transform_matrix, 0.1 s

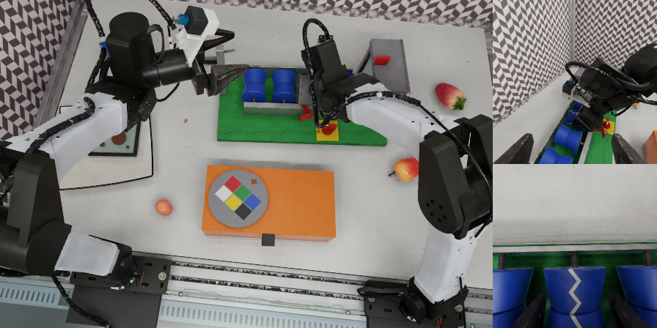R 465 -78 58, 59 3 -80, 7 -100 1, 59. L 392 104 260, 44 -89 -11, -90 -44 0, 70. Camera -11 50 799, 33 2 -94, 10 -99 1
right matrix: 0.802 0.066 0.593 0.465 0.058 -0.998 0.033 -0.078 0.594 0.008 -0.805 0.058; gripper: 0.059
left matrix: 0.052 -0.897 0.440 0.392 -0.097 -0.443 -0.891 0.104 0.994 0.004 -0.110 0.260; gripper: 0.070

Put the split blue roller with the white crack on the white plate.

right matrix: 0.809 0.067 0.584 0.466 0.058 -0.998 0.034 -0.076 0.585 0.006 -0.811 0.045; gripper: 0.060
left matrix: 0.051 -0.897 0.439 0.392 -0.097 -0.442 -0.892 0.104 0.994 0.003 -0.110 0.260
